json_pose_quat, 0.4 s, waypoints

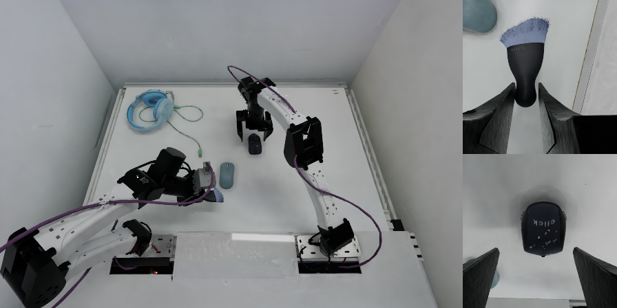R 418 -75 50, 2 3 -100, 4 -100 -3, 87. L 146 116 112, 11 -69 -72, -99 -17 2, 25. Camera -110 13 856, 49 0 -87, 0 -100 0
{"right": {"position": [0.418, -0.075, 0.050], "rotation": [0.014, -1.000, -0.021, -0.011], "gripper": 0.087}, "left": {"position": [0.146, 0.116, 0.112], "rotation": [0.247, 0.711, -0.594, 0.282], "gripper": 0.025}}

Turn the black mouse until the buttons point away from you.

{"right": {"position": [0.412, -0.081, 0.021], "rotation": [-0.009, -0.999, -0.030, 0.014], "gripper": 0.088}, "left": {"position": [0.152, 0.112, 0.117], "rotation": [0.237, 0.711, -0.589, 0.301], "gripper": 0.000}}
